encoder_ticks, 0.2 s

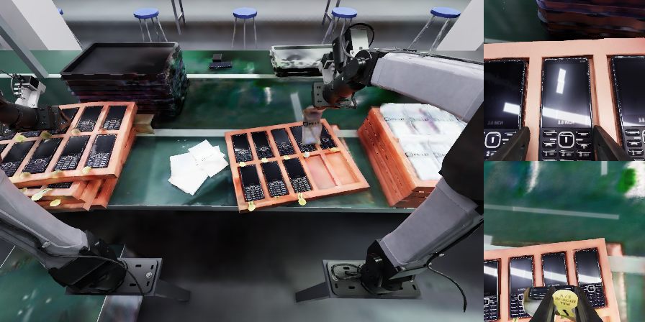R joints 10 99 84 -37 4 4, 459 -241 172, 61 4 -79, 8 -100 0, 20. L joints 41 106 85 -31 20 27, 400 590 142, 64 12 -76, 14 -99 -3, 65. Camera -70 -4 557, 61 1 -79, 1 -100 -1
2161,3178,3005,1629,2094,2088,20,2515,3258,3015,1690,2274,2354,65

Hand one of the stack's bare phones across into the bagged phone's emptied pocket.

2144,3290,3134,1747,2114,2089,8,2519,3261,2994,1689,2246,2352,61
